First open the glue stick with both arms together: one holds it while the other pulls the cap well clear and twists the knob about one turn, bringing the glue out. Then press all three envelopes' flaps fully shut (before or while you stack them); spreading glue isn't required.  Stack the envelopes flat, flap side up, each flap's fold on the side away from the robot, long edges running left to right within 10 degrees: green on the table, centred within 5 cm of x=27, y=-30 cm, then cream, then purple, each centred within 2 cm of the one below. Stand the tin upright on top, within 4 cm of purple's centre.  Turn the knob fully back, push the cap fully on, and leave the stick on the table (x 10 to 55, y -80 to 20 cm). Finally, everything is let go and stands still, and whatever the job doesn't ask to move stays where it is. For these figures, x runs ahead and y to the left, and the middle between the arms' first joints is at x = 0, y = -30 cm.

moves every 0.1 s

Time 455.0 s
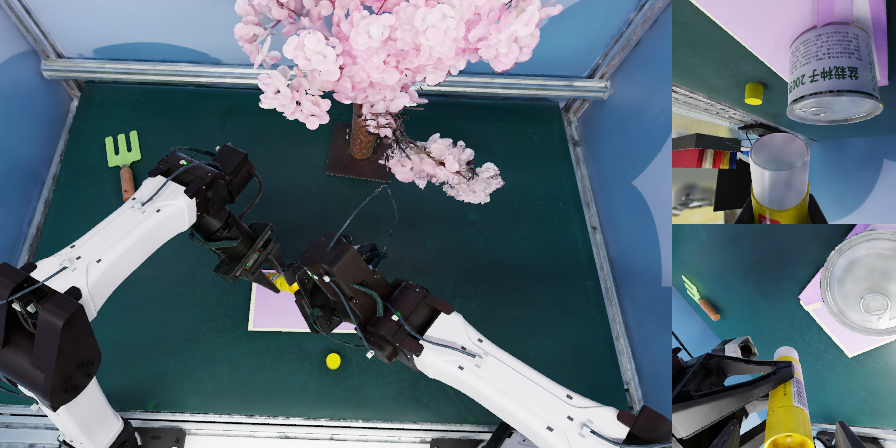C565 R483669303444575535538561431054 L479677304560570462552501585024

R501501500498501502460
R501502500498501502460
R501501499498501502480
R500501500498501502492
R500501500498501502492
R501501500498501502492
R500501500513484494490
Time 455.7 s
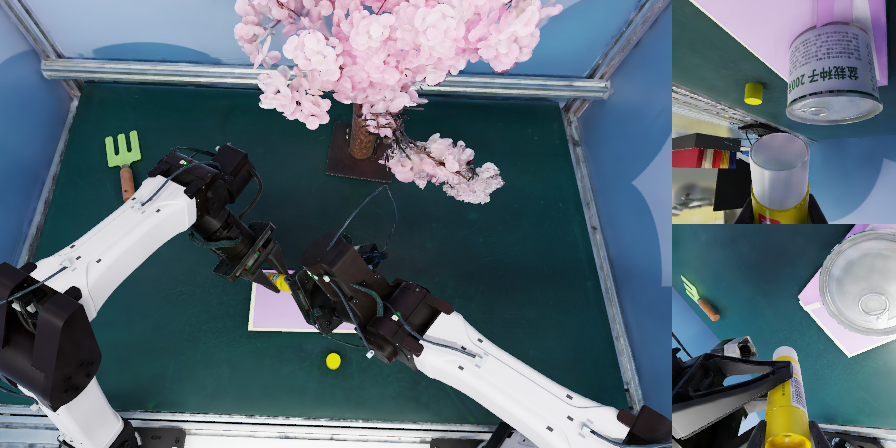C565 R483669303444575535538561430023 L479677304560570462552501585024

R500501500528467485490
R500501500540452478490
R501501500546445474490
R501501500549441472490
R501502499551439471490
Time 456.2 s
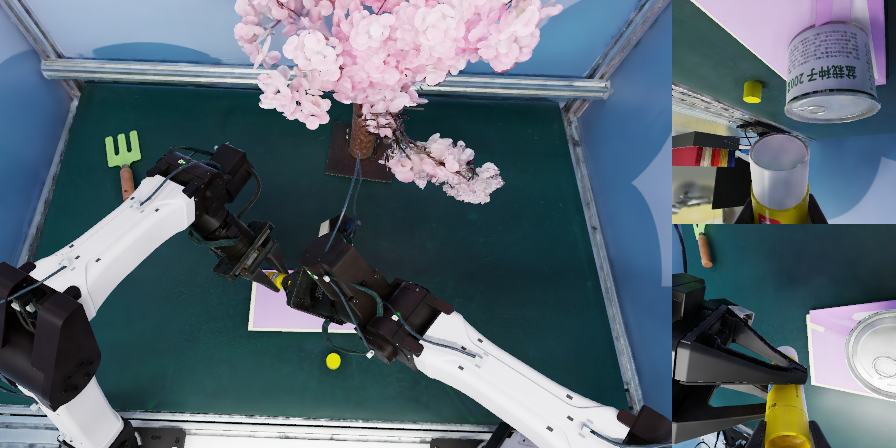C565 R482668302444574537576564487023 L479677304561570462552501586024

R501502499552438470490
R501503498552438470490
R502503498552438470490
R502503498552438470490
R502503498547443473490
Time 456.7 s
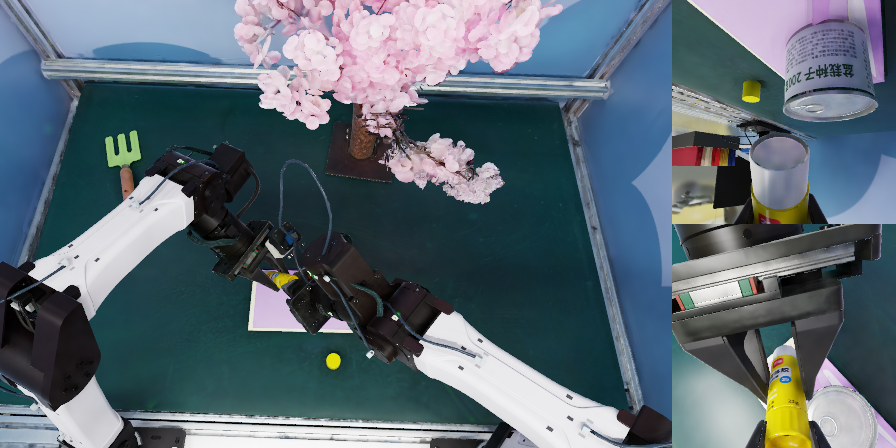C565 R482669301443572539563507578023 L479677305562569463552500585024

R502503498542449475490
R502503498538454478490
R502503499536457480490
R501502499535459481490
R501502499535459481490
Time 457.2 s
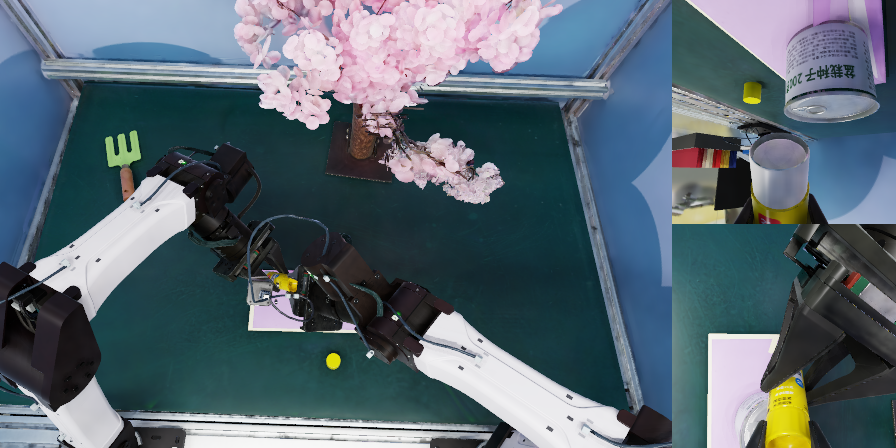C565 R483670300442571539507457590023 L479677304561570462553500585024

R501502499534460481490
R501502499534460481490
R500500500500500500490
R500500500500500500490 L498500497
R500500499497503502490 L498500496
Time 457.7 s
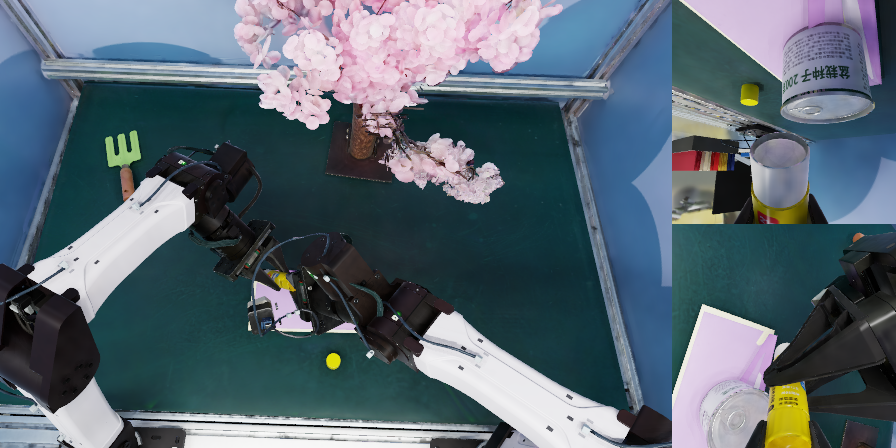C565 R484670300442571539484443580023 L479677305561571464552499585024

L499500498
hold
hold
hold
R501500501499501500522
R501500501500501500522
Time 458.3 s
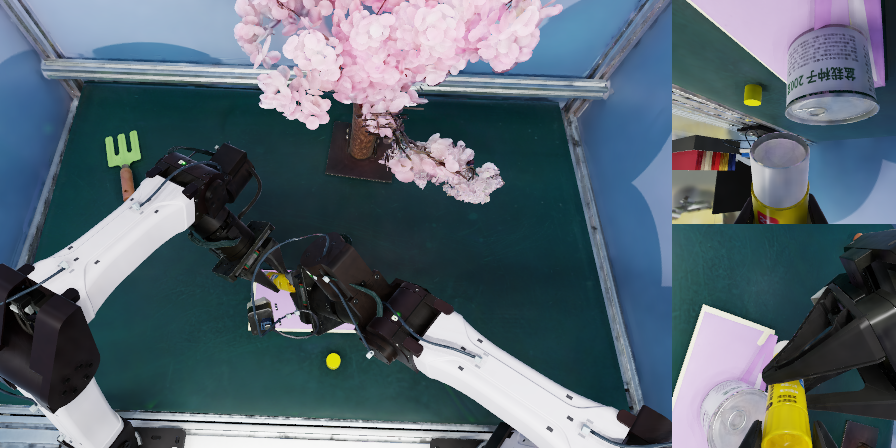C565 R484670301442571539484443580037 L479677304560571463552501585024

R500500501499501501515
L502500503
L502500504501500497490
L502500504502500497490
R508489494 L502499504502500497490
R517478488 L502500503502500497490
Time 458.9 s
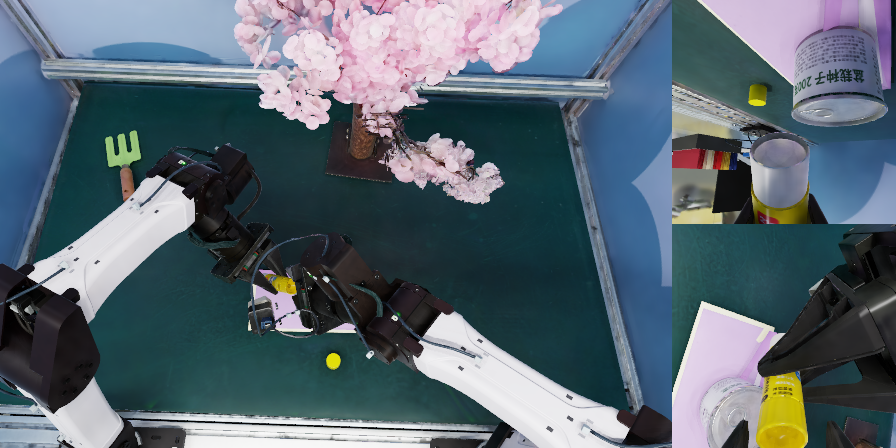C565 R485670300443572540484443581044 L478677304559571462552502585024

R522471485 L502500503
R518472488486516511500 L502500504502500497490
R510482492472533519500 L502500504
R505495494459547525500 L502500504515516489490
R503500495452554528500 L502500503529532481490
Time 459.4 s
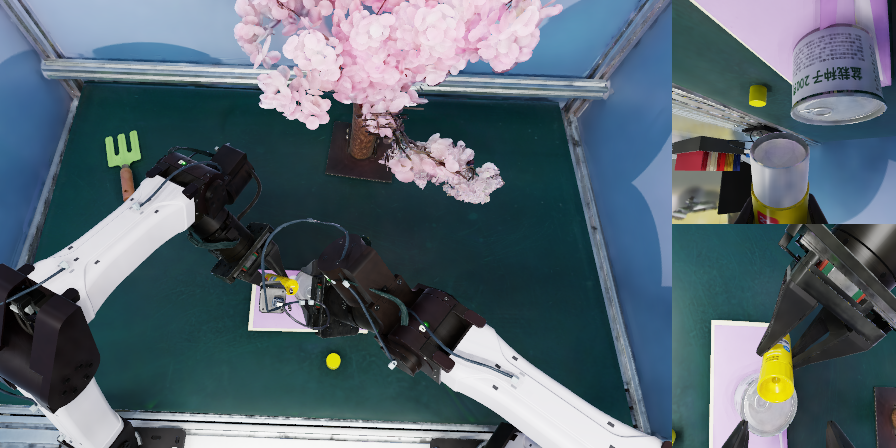C565 R489663297443572541519463591044 L478677304559571462557496582024

R507509487463541522500 L502500504536540478490
R512519479476527515500 L502500503537541477490
R517528472486515510500 L502500504536540477490
R516528469493509507500 L502500504536540477490
R513524472497506507500 L502500504536540477490
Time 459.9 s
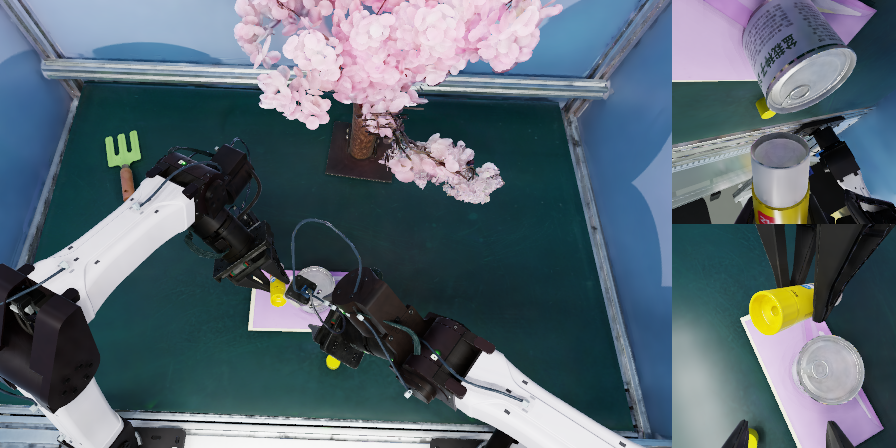C565 R494674288446575537549493587044 L479676303559571461580454538024

R511522475499505507500 L502500504536540477490
R511526478500505507500 L502500504536541477490
R510527481500505506500 L502500504536541477490
R508526484500504506500 L502500504534538478490
R504515491501504506500 L503501505527529483490
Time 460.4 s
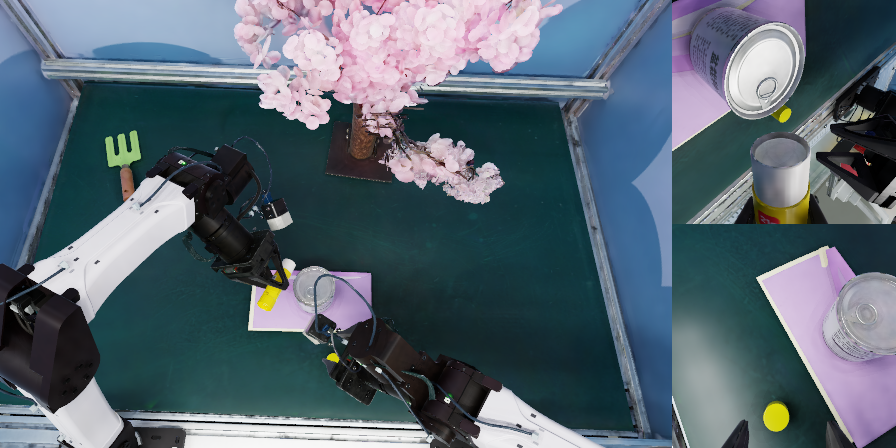C565 R499687278445575537553497585044 L479676302558570460570431481024

R501512496502503506500 L503501505523525485490
R498510499502503506500 L503501505521522486490
R499513499502502505500 L502501506520520487490
R499513498501502504500 L502501506517518488490
R499512499501501503500 L502501506515515489490
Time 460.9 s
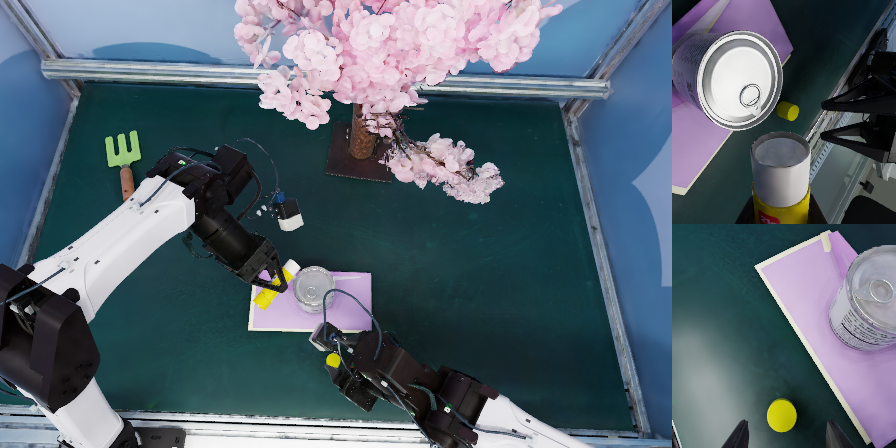C565 R500692277444573538556499583044 L479676302558570459552429453024

R499510499501501503500 L503501506513513491490
R499511499 L503501506512511491490
R500510498 L503501506511510492490
R500511498 L503501506511510492490
R500510498 L503501506510509493490
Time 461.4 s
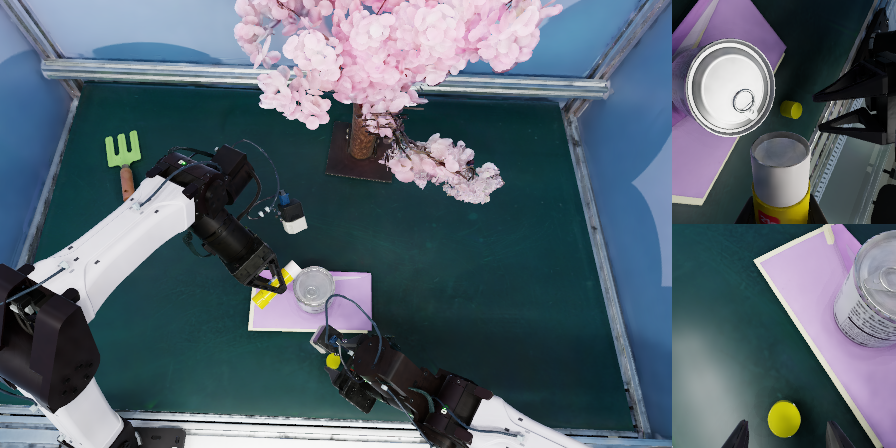C565 R500695276443573539556500583044 L479675302558571459542431441024

R500507499 L503501506522523486490
R500504499 L503501506534537479490
R501503499 L503501506543548473490
R501503499 L503500506548554470490
R502504498 L503500507551557468490
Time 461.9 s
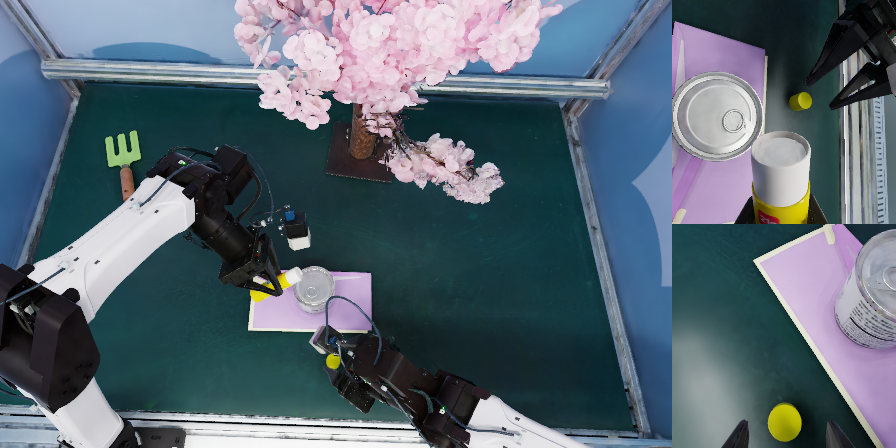C565 R499696277443572539556500583044 L479676301557571459493454411024

R502504498 L503500507552559467490
R502504498 L504500507539543475490
R502504498 L504500507525527483490
R502504498 L504500507514514490490
R502504498 L504500507509508493490
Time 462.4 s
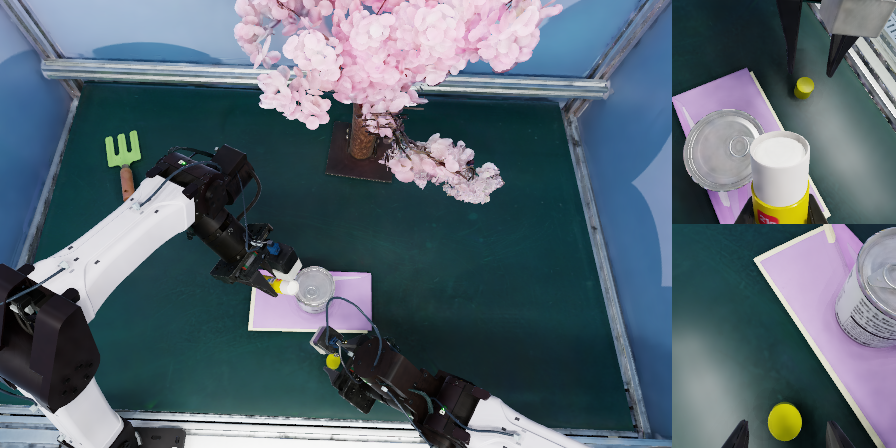C565 R500696276443572539556500583044 L478676301556572459449491414024

R501503499 L504500507506505494490
L504500507505503495490
L504500507504502496490
L504500507503501496490
L504500507503501496490
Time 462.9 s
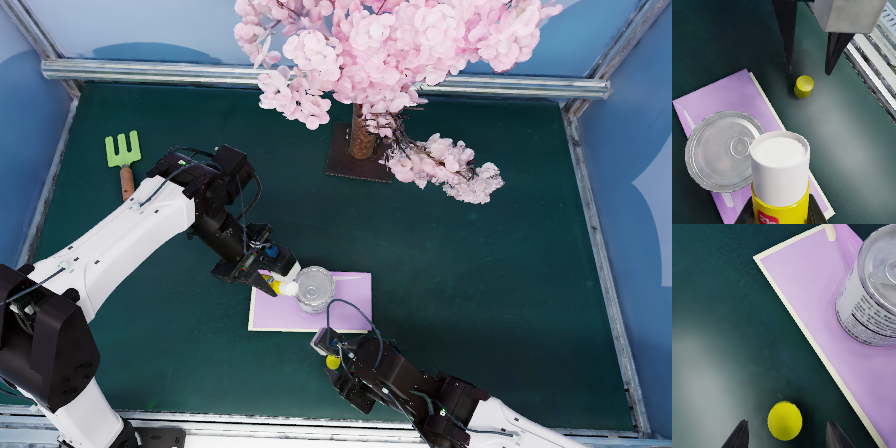C565 R500697276443572540556500583044 L478676301556572459447493415024

L504499507503501496490
L504500507503501496490
L504499507503501496490
L504499507503501496490
L504500507503501496490
L504500507503501496490
L504499507503501496490
L504499507503501496490
L504499507503501496490
L504499507503501496490
L504500507503501496490
L504500506503501496490
L504500505502501496490
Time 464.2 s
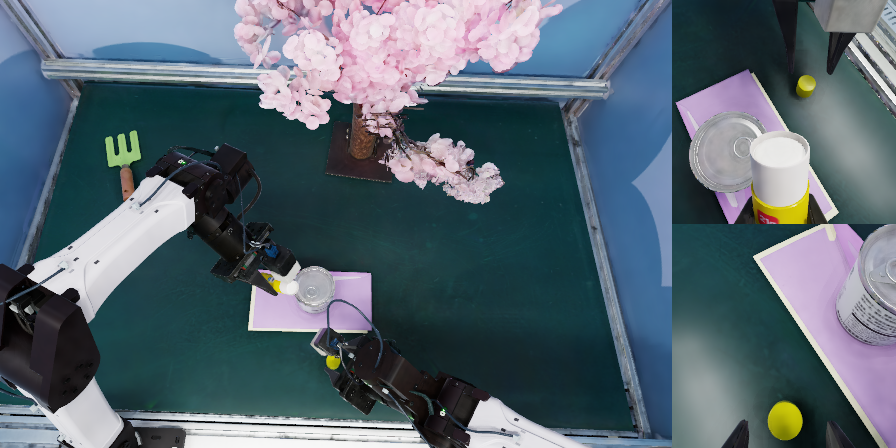C565 R500697276443572540556500583044 L478676301556572460446495416024

L504500504502501497490
L504500504501500497490
L504500504501500497490
R496514501 L504500504501500497490
R491528503 L504500504501500497490
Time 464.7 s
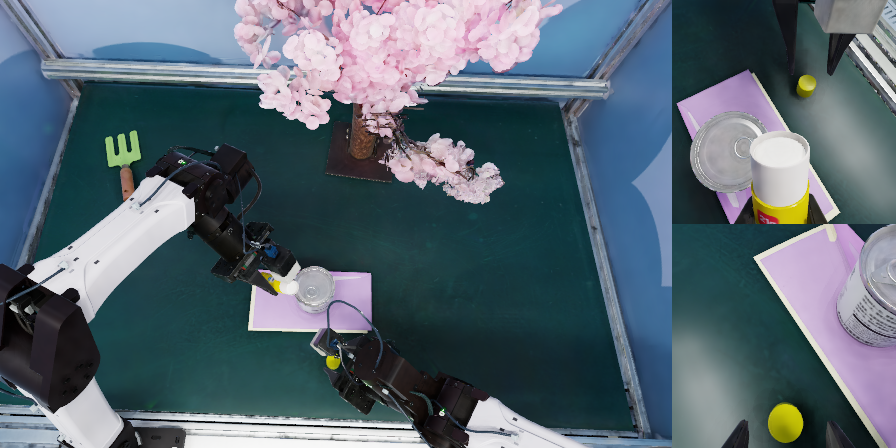C565 R499699276443572539556499583044 L478676301556572460446495416024

R492528503 L504500504
R493521504 L504500504
R490509506502501505500 L504500504
R491506505502501505500 L503500503
R495506503501501503500 L503499502
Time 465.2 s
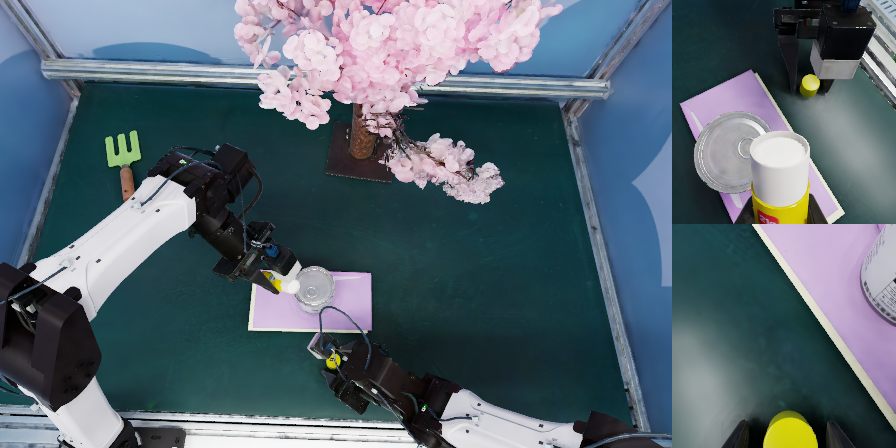C565 R499709276444573539556500583044 L479676302557572460446497416024

R496501503501501503460 L502498501
R497500502501501502460 L502498500
R498501501500501501478 L502499500
R500502501499500500478 L502499500
R500503501499500499478
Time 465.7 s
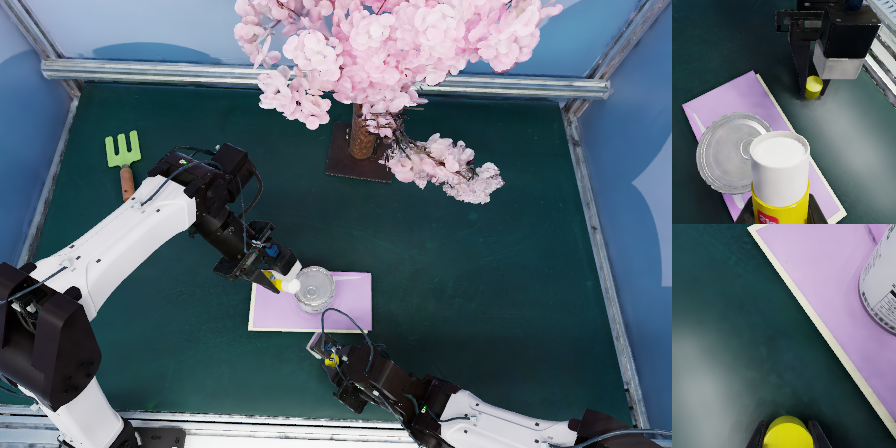C565 R497708277442571540556500583024 L479676302557572461446497416024

R500488501500500501490
R500473501501500502490
R500459501504500507490
R498452503506500512490
R499455502508500514490
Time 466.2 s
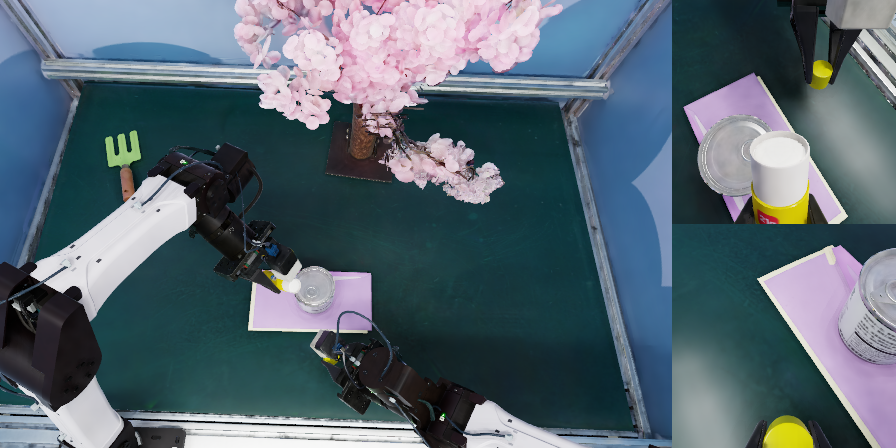C565 R497695277435561544556500583024 L479676302558571460446497416024

R500460502509500515490
R501463504509500516490
R501463509510500518490
R498459515512500520490
R496456520513499522490
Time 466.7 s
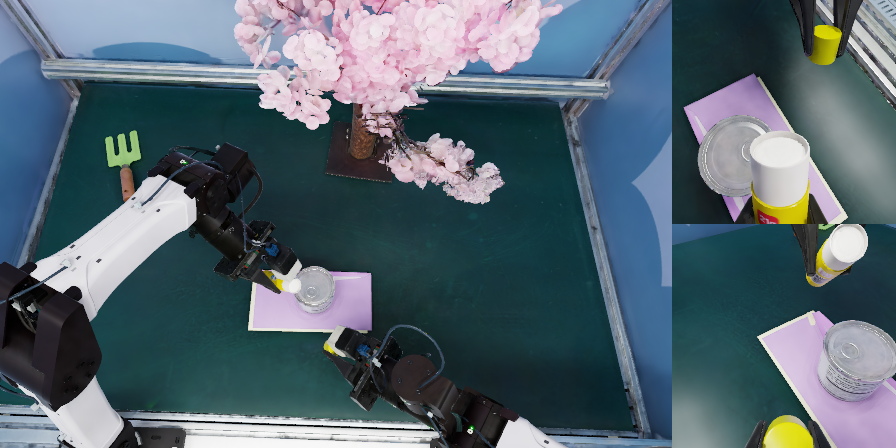C565 R498682280425540552558502581024 L479676302558571460446497416024

R495452522514498523490
R494449522515497524490
R489452521515496522490
R485455520515496521490
R480463518512496517490
